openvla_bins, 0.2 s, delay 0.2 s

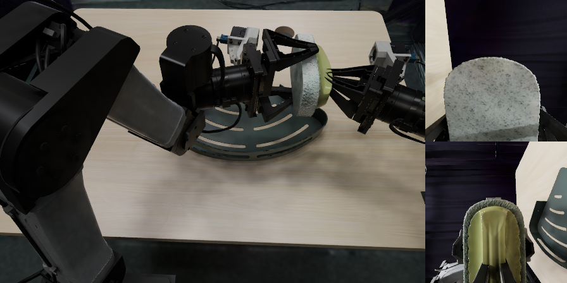R 172 -97 505, -86 -42 30, 3 54 84, 12. L 138 -105 510, 98 -18 9, -2 -53 -85, 95. Camera 555, -2 -52 -85

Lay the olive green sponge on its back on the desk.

128 128 128 128 128 128 0 128 128 128 128 128 128 255
